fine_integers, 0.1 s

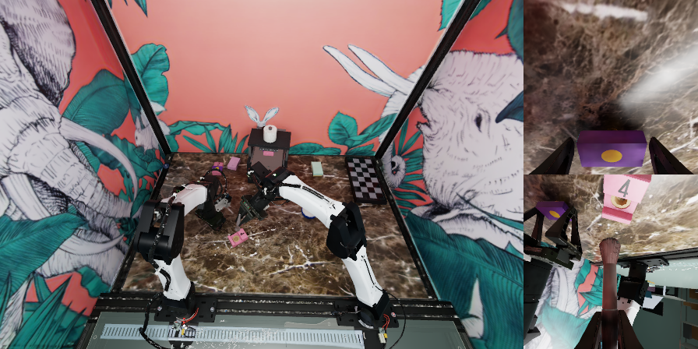R 251 133 159, -39 64 -66, -73 -66 -20, 13. L 310 262 22, -1 0 -100, -60 -80 0, 73. Camera -115 53 863, 64 1 -77, 2 -100 1
25122,13268,15908,-23172,9040,8897,1346,30985,26246,2189,29770,-10003,-152,7293

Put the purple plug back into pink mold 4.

24290,14434,14303,-23259,8356,9400,0,30984,26246,2188,29761,-10001,-155,7395
